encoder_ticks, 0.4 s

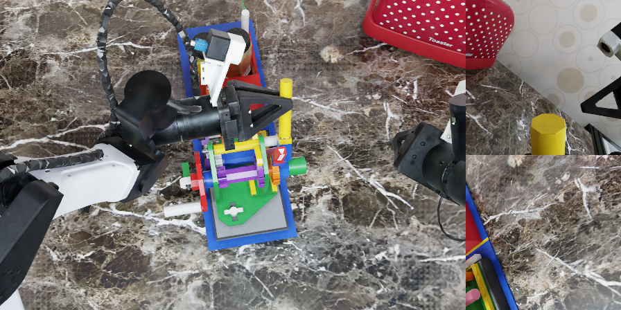R joints 14 57 52 -46 1 42, 268 -236 186, 60 15 -78, -32 -85 -41, 30. L joints -34 110 51 59 45 -37, 331 -64 192, 18 -98 2, -78 -14 61, 15. Camera 1 -2 853, 36 1 -93, 0 -100 -1
2213,2691,2636,1522,2057,2523,30,1663,3295,2634,2720,2560,1628,15

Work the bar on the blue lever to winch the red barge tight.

2213,2691,2636,1522,2056,2523,31,1607,3209,2562,2718,2488,1930,0
